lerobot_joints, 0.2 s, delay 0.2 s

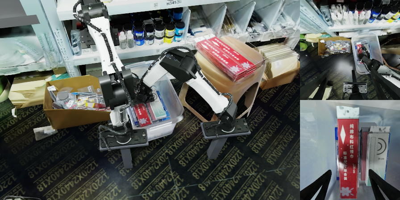R joints 56 142 83 -17 13 43, 290 133 175, 32 7 -94, 20 -98 0, 86. L joints 13 76 97 -83 5 11, 274 277 612, 48 2 -88, 2 -100 -1, 94. Camera -499 177 1250, 59 -7 -80, -12 -99 0
{"right_j1.pos": 56.0, "right_j2.pos": 142.5, "right_j3.pos": 83.0, "right_j4.pos": -16.8, "right_j5.pos": 13.4, "right_j6.pos": 42.7, "right_grip.pos": 91, "left_j1.pos": 13.4, "left_j2.pos": 76.4, "left_j3.pos": 97.5, "left_j4.pos": -83.2, "left_j5.pos": 5.4, "left_j6.pos": 10.6, "left_grip.pos": 100}

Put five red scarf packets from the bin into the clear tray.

{"right_j1.pos": 56.5, "right_j2.pos": 143.6, "right_j3.pos": 84.2, "right_j4.pos": -17.0, "right_j5.pos": 13.8, "right_j6.pos": 43.5, "right_grip.pos": 90, "left_j1.pos": 13.4, "left_j2.pos": 76.4, "left_j3.pos": 97.5, "left_j4.pos": -83.2, "left_j5.pos": 5.4, "left_j6.pos": 10.6, "left_grip.pos": 100}
